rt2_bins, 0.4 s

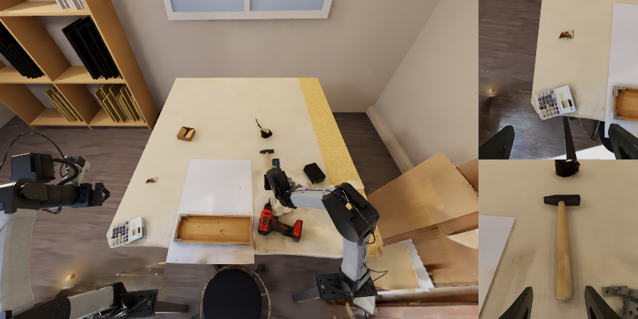R 468 -206 54, 83 -1 -55, -1 -100 1, 54. L 280 445 306, 48 1 -88, 0 -100 -1, 92. Camera -53 -19 860, 62 -3 -78, -7 -100 -2

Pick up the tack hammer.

0 135 128 114 127 130 129 134 128 128 128 128 128 128 0
